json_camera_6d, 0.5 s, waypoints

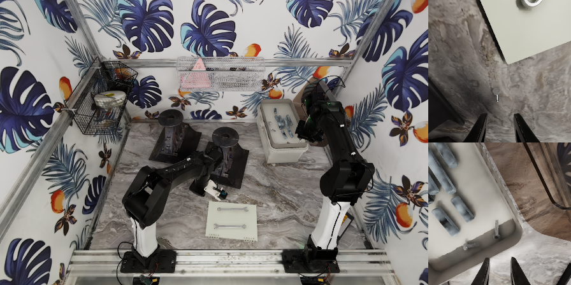R 398 -16 899, 13 39 91, 90 35 -28, 23. L -60 217 907, -10 60 79, -46 68 -57, 27. Camera 893, 1 -63 -78
{"right": {"position": [0.398, -0.016, 0.899], "rotation": [0.426, -0.854, 0.300, 0.895, 0.349, -0.277], "gripper": 0.023}, "left": {"position": [-0.060, 0.217, 0.907], "rotation": [0.881, 0.425, -0.209, -0.463, 0.677, -0.573], "gripper": 0.027}}

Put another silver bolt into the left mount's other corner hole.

{"right": {"position": [0.402, -0.021, 0.920], "rotation": [0.425, -0.861, 0.278, 0.896, 0.355, -0.268], "gripper": 0.024}, "left": {"position": [-0.046, 0.224, 0.920], "rotation": [0.885, 0.418, -0.204, -0.456, 0.692, -0.560], "gripper": 0.027}}
